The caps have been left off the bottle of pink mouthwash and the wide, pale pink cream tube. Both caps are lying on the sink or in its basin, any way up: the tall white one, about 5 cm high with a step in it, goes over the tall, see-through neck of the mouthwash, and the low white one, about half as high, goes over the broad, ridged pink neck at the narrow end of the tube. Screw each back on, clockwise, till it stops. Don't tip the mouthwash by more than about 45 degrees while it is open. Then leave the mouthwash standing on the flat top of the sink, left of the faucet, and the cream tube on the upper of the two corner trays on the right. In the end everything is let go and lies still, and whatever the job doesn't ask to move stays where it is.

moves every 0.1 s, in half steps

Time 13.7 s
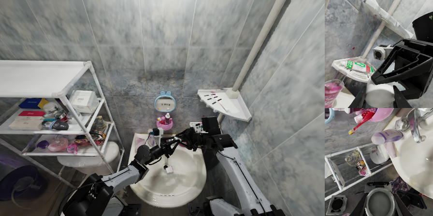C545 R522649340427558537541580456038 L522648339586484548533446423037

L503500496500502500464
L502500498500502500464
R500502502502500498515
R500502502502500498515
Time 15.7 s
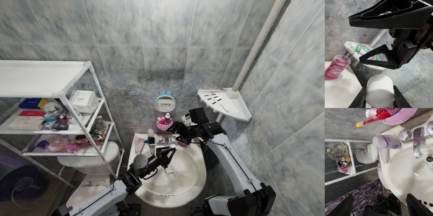C545 R513649346436570532569570484078 L516654328580503560545431443037

R438530544529478462500 L453592488454458529490
R433530545529478464500 L448590485456458531490
R428534540529478464500 L447586481456458529490
R426534540528480466500 L445582478459460527490
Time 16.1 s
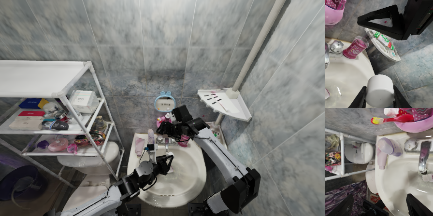C545 R500653351444576533581559504078 L512665322569526567561429464037

R448526532523486474500 L449566487468466521490
R449528528521490473500 L449566487472468520490
R443530527521490473500 L450562481473468518490
R437532524521490475500 L455554478475472516490
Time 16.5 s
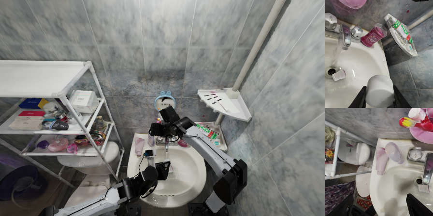C545 R490657353450578536586547518078 L508675317559543568571433481037

R431544521517492473500 L455552476475472514490
R436550519515496472500 L453554476475470514490
R431548521517496473500 L452556475475468514490
R434558517513500470500 L452558473475468514490
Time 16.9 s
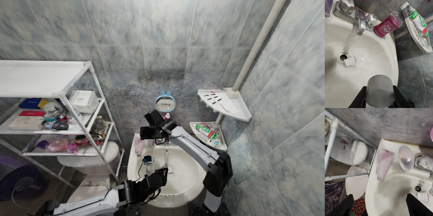C545 R478663354457581539590535527078 L505682311551555566576436495037

R440566516511504470500 L450558475475464514490
R447570515509508469500 L450560473477466514490
R461582512505516470500 L448556475480464513490
R472590511501524470500 L447550479482464511490
